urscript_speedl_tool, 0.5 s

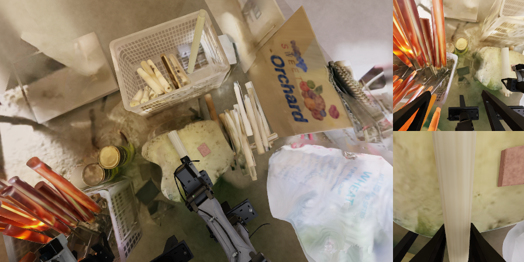R 2 882 -138, -3 100 7, 88 -1 47, 39. L -300 601 -275, -24 89 40, 85 -1 52, 92. Camera 1118, 0 100 7, 100 0 0

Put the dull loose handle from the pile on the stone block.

speedl(in_tool([-0.003, -0.002, 0.023, 0.01, 0.00, 0.01]), a=5) # right
rq_move(173) # right
speedl(in_tool([0.000, 0.000, 0.000, 0.00, 0.00, 0.00]), a=5) # left
rq_move(0) # left
